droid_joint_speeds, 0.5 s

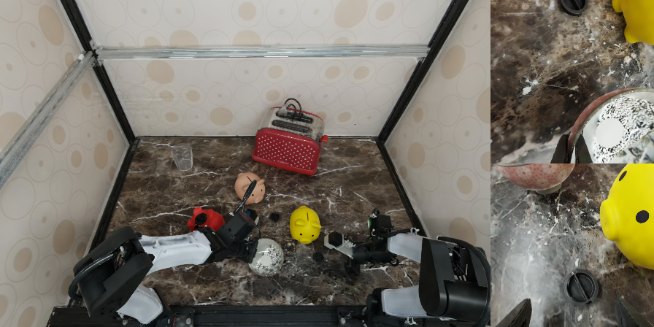R joints -11 79 22 -34 -49 -86, 174 -207 31, 13 75 -65, 97 -23 -6, 72. L joints -52 84 37 -10 3 -26, 203 38 46, 30 -45 -84, -48 -83 27, 5. Camera -141 60 879, 64 0 -77, -1 -100 0

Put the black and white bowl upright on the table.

[0.00, 0.01, 0.00, 0.00, 0.00, 0.00, 0.22, -0.01, -0.04, 0.01, -0.14, -0.04, 0.01, 0.66]
